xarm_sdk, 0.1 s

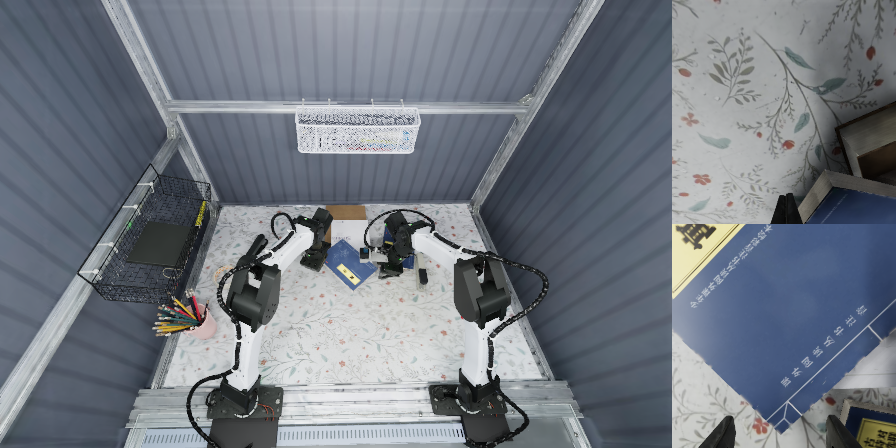R 381 -104 64, 2 35 -94, 100 -5 0, 51. L 401 112 73, 11 -8 -99, 90 -41 14, 0. Camera -98 55 913, 63 -1 -78, -1 -100 0
right.set_servo_cartesian([381.4, -104.4, 63.6, -179.8, -20.7, 86.9])
right.set_gripper_position(468)
left.set_servo_cartesian([401.1, 112.2, 73.1, 172.2, 1.7, 65.5])
left.set_gripper_position(0)

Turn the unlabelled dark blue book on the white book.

right.set_servo_cartesian([381.6, -103.4, 60.0, -179.4, -20.8, 87.2])
right.set_gripper_position(477)
left.set_servo_cartesian([394.7, 114.4, 65.0, 173.6, 1.8, 65.7])
